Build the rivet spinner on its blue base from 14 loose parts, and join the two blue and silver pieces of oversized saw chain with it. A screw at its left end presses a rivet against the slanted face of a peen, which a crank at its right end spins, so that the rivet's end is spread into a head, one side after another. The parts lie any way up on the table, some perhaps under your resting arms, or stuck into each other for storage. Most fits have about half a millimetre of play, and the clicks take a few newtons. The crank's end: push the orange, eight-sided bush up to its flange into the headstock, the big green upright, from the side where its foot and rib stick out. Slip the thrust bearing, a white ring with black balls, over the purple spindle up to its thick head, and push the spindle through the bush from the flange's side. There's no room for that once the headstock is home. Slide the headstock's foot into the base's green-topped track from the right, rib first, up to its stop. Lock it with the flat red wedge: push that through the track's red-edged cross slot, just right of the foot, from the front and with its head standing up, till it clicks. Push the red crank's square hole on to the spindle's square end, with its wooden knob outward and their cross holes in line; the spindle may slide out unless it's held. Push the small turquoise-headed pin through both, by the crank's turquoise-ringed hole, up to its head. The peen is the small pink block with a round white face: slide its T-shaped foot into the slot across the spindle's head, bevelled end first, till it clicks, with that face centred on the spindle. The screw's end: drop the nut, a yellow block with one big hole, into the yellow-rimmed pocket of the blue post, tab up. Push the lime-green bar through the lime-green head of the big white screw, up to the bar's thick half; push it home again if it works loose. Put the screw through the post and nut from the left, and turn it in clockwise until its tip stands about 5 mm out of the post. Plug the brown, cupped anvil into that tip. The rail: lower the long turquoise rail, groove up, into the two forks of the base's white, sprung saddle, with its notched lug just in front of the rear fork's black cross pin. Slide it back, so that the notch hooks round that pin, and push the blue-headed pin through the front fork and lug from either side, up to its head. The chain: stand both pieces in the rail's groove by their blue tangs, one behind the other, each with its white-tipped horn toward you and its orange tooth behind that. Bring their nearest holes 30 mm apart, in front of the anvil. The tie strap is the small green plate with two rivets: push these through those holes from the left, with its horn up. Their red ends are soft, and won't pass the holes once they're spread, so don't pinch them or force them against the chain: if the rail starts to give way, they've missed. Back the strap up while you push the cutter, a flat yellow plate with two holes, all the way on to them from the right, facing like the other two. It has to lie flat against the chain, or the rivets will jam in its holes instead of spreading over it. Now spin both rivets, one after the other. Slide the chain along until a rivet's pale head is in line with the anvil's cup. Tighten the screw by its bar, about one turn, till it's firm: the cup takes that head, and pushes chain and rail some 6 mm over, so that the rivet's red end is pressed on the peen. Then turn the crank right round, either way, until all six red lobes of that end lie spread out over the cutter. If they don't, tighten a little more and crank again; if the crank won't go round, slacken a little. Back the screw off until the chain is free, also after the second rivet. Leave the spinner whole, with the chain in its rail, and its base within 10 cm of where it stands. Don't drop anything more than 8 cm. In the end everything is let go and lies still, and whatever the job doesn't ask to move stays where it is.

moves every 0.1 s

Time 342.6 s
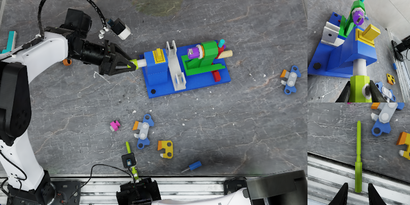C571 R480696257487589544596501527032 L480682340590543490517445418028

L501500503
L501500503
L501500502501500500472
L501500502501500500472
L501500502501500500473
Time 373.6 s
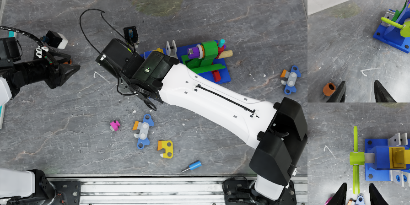C571 R481670329490585551598500520036 L435683344565558550567488427045

R500507495497499499500 L495507502475483493500
R500508496 L494507503475482493500
R500506498 L494507503476482494500
R499506499 L494507502476482494500
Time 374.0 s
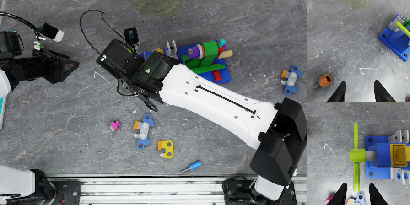C571 R481671327489586549598500520036 L434684345561564546576468444045

R500505500 L494506503476481495500
R500504501 L494507503476481495500
R499503501 L494507502477480496500
R499502501 L493507501477480496500
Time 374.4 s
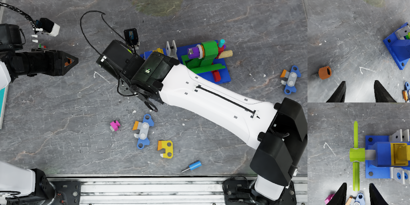C571 R481671327490587549598500520036 L432685347556571542582454467045

R499502501 L495506500483485497500
R499502501 L496504499489491498500
R499502501 L497504498494495500500
R499502501 L498502499496498500500
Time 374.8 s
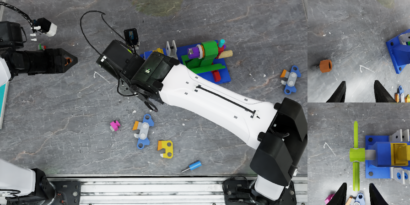C571 R481672327490587549598500520036 L432686347554574540584449480045

R499502501
R499502501
hold
hold
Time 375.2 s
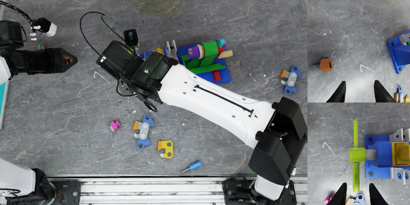C571 R481672327490587548598500520036 L431686347554575539584449481045

R499498501
R499498501
R499498501
R499498501
R499498501
R499498501
R500498501
hold
L499501501495494500500
L497502503489489498500
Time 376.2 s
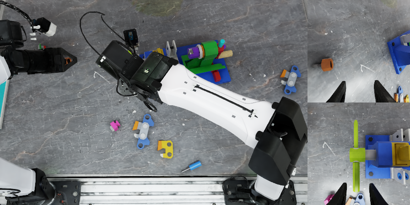C571 R481672327490587548598500520036 L431686348553576539584449484045

L496504504484484497500
L496505503481481497500
L496507500479480497500
L496507499479479497500
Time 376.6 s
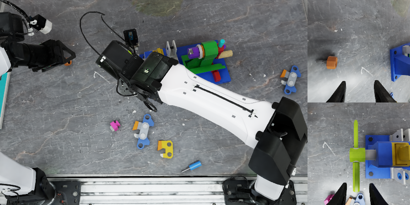C571 R481672327490587548598500520036 L429687350549580535584446507045

L495507499479478497500
L496508499478477498500
L496508499478477498500
L496508499479476499500
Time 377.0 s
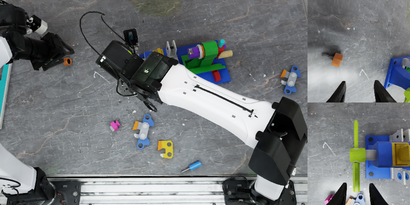C571 R481672327490587548598500520036 L428688352544585530579448533045

L495508497479476499500
L494508496479476500500
L494508497479476500500
L494508497479475501500
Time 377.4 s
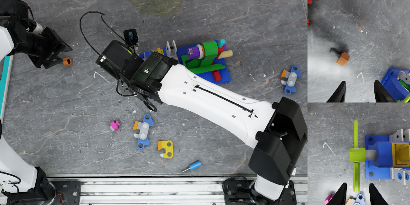C571 R481672327490587548598500520036 L426689354538589524568456558045

L495509496479475501500
L495509495480475502500
L495509495480474503500
L494508495480474503500
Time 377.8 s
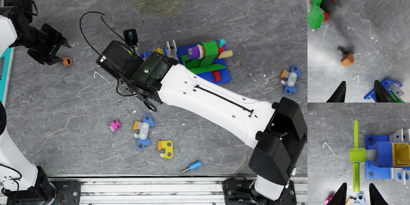C571 R481672327490587548598500520036 L425691356532593517553467578045

L494508495480474504500
L494509494480474504500
L494509492480474505500
L494509491481473506500
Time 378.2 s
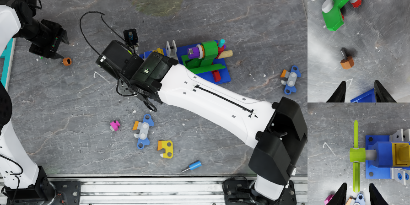C571 R481672327490587548598500520036 L423692359527596511533480592045

L493509491481473507500
L493509491481473507500
L494508490485480506500
L496507487488487504500
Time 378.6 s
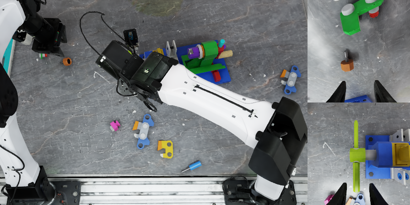C571 R481672327490587548598500520036 L422693360521598505513492599045

L497505485491493503500
L498504488493496502500
L499504490495497502500
L499504490495498502500
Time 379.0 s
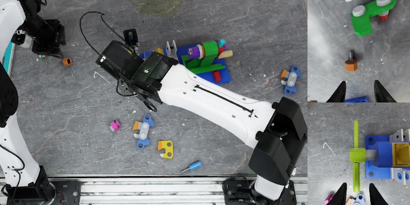C571 R481672327490587548598500520036 L421693359519598503509495599045

L499504492496499502500
L500504493496500501500
L500503495
L500502497
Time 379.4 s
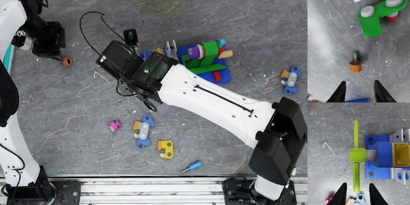C571 R481672327490587548598500520036 L421694357518598500509499600045

hold
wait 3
L500508500
L501515500
L501520499
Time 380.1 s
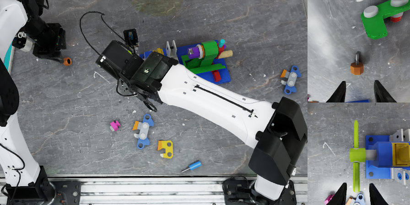C571 R481672327490587548598500520036 L421696356518598499509500600045

L501518500
L501516502
L502513503
L503513502
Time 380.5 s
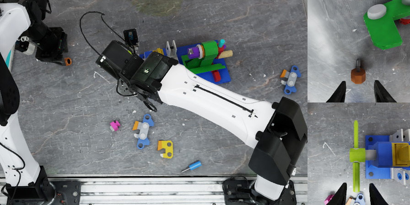C571 R481672327490587549598500520036 L421700356518598499509500600045

L503513502
L503513501
L502512501
L501512501
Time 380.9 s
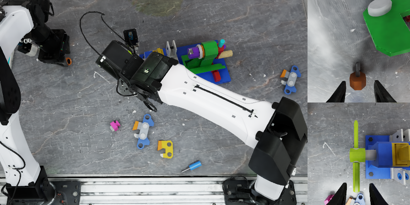C571 R481672327490587549598500520036 L422702356518598499509499600045

L501509501500500500487
L501507501500500500487
L501505500500500500493
L500504500
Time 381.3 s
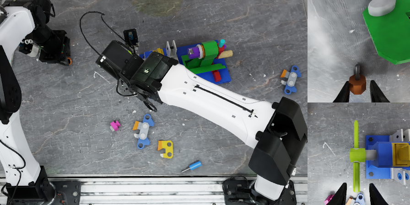C571 R481672327490587549598500520036 L422704356518598499509500600033

L500504501
L500503500
L500502500500500500490
L500502499500500500490
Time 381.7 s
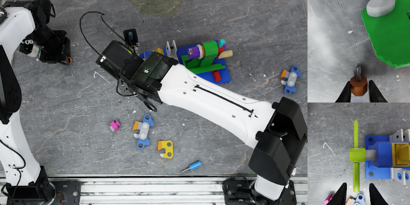C571 R481672327490587549598500520036 L422704356518598499509499600027

L500501499500500500494
hold
hold
hold
L500501499500500500476
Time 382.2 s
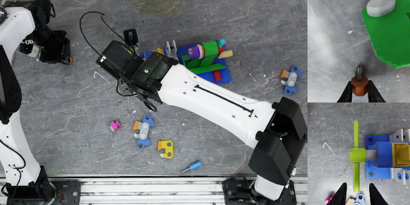C571 R481672327490587549598500520036 L422704356518598499509499600025

L500501499500500500476
L500501499500500500477
L500501499500500500477
L500501499500500500477
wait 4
R515488500 L502486498
R531476501 L504471496
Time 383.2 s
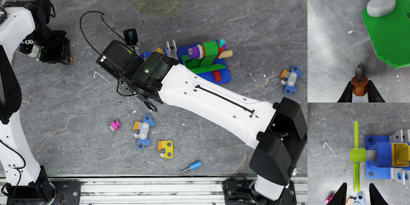C571 R482671327489586549598500521036 L422704356518598499509500600024

R540468499 L515471486500502500490
R544469498 L526472479501503501490
R536481494497499498500 L529474477503504501490
R522500491494498496500 L531479476504504500490
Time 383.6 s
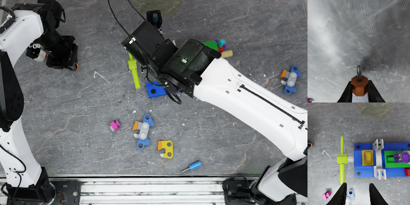C571 R494656330488583554598503518036 L431701348517598494514503599024

R511513490493497495500 L530484480505503500490
R504518491493497496500 L527487483506502500490
R502517492494498497500 L530487483507503500490
R501516493494498497500 L531487483507503500490
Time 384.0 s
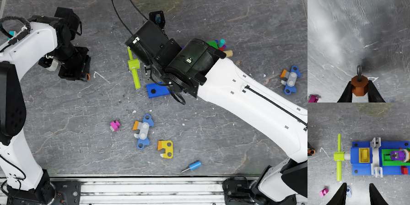C571 R495656329489584553598501519036 L440702339516599493520504598024

R501514493494498498500 L530486485507502500490
R501513495495499498500 L531487485507502499490
R500511496497499498500 L530488485507502499490
R500508499 L528488485506502499490
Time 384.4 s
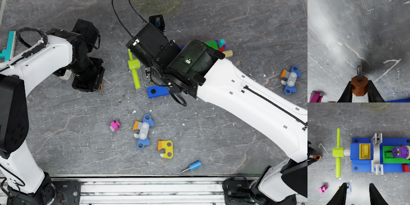C571 R496658327489586550598501521036 L450703330514599494525503597024

R500505500 L520487493506500499490
R499503501 L516487496506499498490
R499503501 L513487497506499498490
R499503501 L513487496505500499490
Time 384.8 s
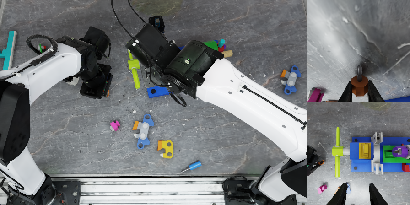C571 R496659327489587549598500521036 L456703326514599495526501597024

L514486497505501499490
L513487498505501498490
L509487498504500498490
L508487499504500498490
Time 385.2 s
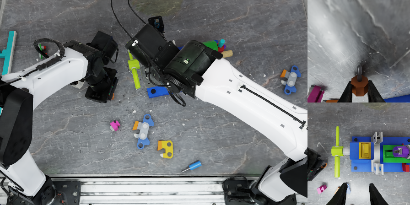C571 R496660327490587549598500521036 L459704324514599495528501596024

L508486500504500498490
L509486499505500498490
L507486500504500498490
L505486501504500498490
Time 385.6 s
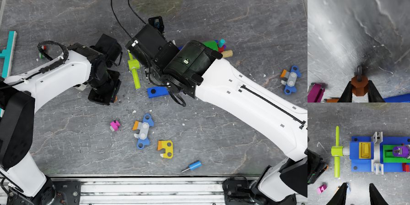C571 R496660327490587549598500521036 L461704322513599495529501596024

L503486504504499498490
L502486504504499498490
L502486504504500498490
L502486504504500498490
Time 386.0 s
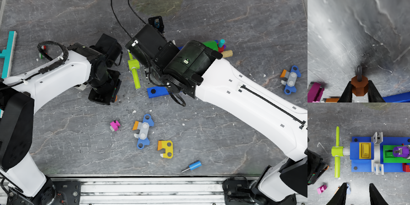C571 R496660327489587549598500521036 L462703323514599497528499596024

L502488503503500498490
L501492502
L500497501
hold
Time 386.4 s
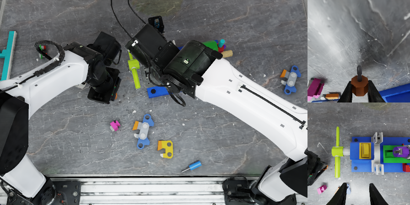C571 R496660327489587549598500521036 L462701323515599499528497596024

hold
hold
hold
L501499502
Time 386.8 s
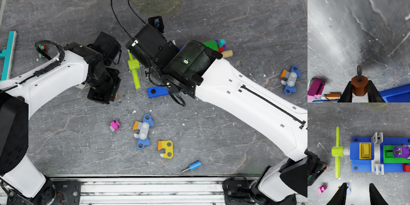C571 R496660327489587549598500521036 L462701323515599499528497596024

hold
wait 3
L500504499
L499507499
L499510500
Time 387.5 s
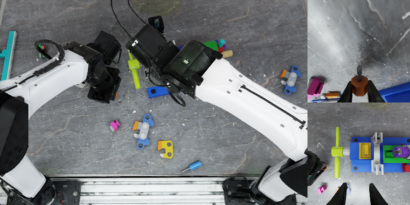C571 R496660327490586549598500521036 L462700324515599499528496596024

L498513499
L498516498
L497517497
L497515497
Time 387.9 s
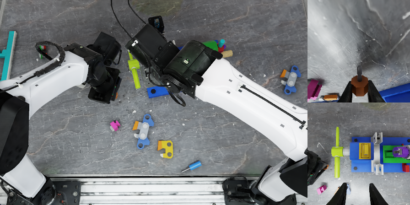C571 R496660327490586549598500521036 L462701324516599500528495596024

L498513497
L497512497
L497512497
L497512496
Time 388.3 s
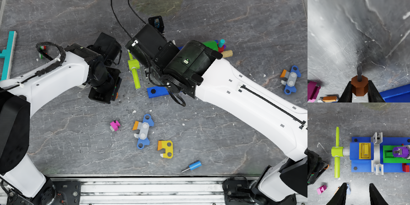C571 R496660327490586549598500521036 L462703324516599500528495596024

L497510496
L498505498
hold
hold
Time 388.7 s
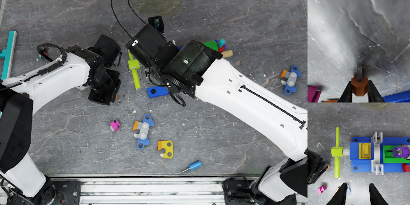C571 R496660327490586549598500521036 L462704323516599499528497596024

hold
hold
R492503499497493498511 L500501499499500499524
R485506497495487496511 L500501499499500499524
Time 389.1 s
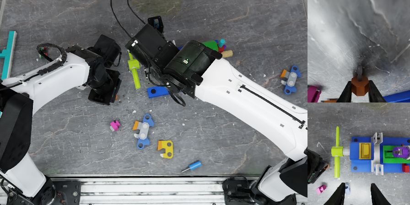C571 R495660327490587548597499523044 L462704323516599499528497596036

R477508496493481495506 L500501499500500500520
R473507494492477494500
R473505492492475495500 L498485500
R473505489491474495500 L496470500
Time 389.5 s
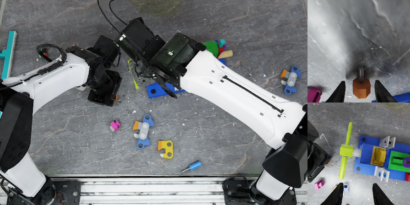C571 R489664328487590541591494541046 L461705323515599497528498596047

R474506487491474494500 L488459496
R474506486491475494500 L482450494
R479505486492479496500 L482455492
R482505486492481496500 L478461487
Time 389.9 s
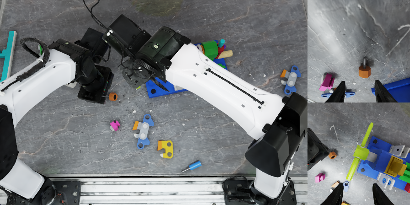C571 R483666327485593533580492559046 L456694321516599499528497596047

R483505486492481496500 L475466482
R482505488492482496500 L472467481
R482508486492481496500 L469467477
R483509485491480496500 L468468474
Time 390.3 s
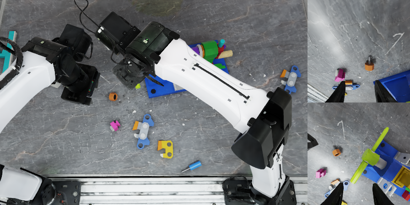C571 R479668327485595526570492571046 L448685318516599500527495596047

R484508485491481496500 L469472474
R481512485491481496500 L469471473
R480516484491481495500 L469471472
R480519483491481495500 L470472473498502500500
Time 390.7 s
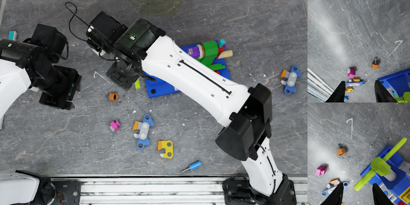C571 R474672327486597520557492581046 L438677312516599500526496596047

R480527483491481495500 L470471473
R480532483491482496500 L471471474
R481533484491483496500 L474470476500503500500
R484524486492487498500 L483474482501503500500
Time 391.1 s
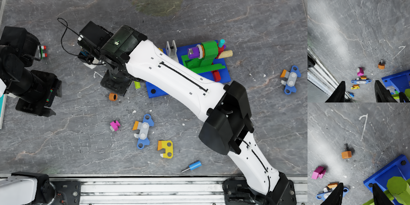C571 R469682325490599512544493590046 L428671306516599498525498597047

R486519487493488499500 L492482487501504500500
R488515487494489500500 L498488492501503500500
R488513488494490500500 L499491496
R488514488494491500500 L499491498
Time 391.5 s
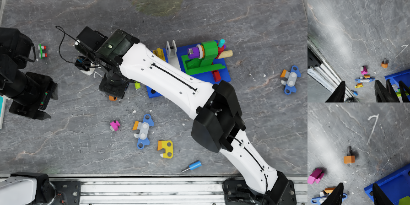C571 R467688325491599509536495593046 L427669304516599497528499596047

R489513488494492500500 L499491499
R491511487494493500500 L499491499
R491509487495494500500 L499492499
R491508488495495501500 L500494499
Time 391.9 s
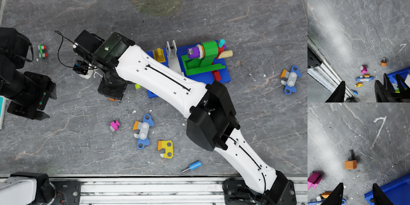C571 R465691324492599507532496595046 L427668303516599498528497596047

R491508488495495500500 L500497500
R492508489494495501500
R493506489495496501500
R495504488495497501500
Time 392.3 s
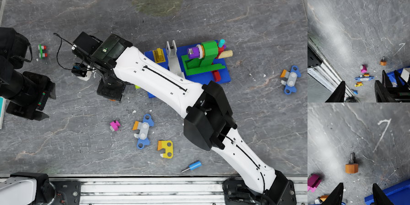C571 R464693324492599507529496596046 L427667303516599499528496596047

R496502488495497501500
R496502488495498501500
R496502488495498501500
R496502488495498501500
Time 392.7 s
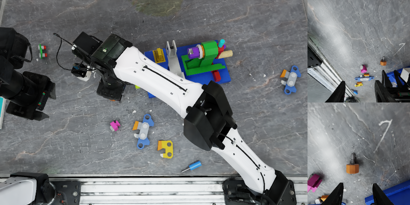C571 R464693324491599506528497596046 L427667303516599499528496596047

R497502489495498500500
R498502492497499500500
R499502496
hold
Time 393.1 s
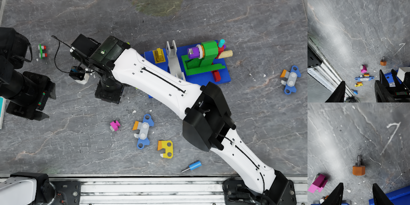C571 R462694322490599503527500596046 L427667303516599499528497596047

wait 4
R500509503
R499515504500502501500
R499520505
R498518505
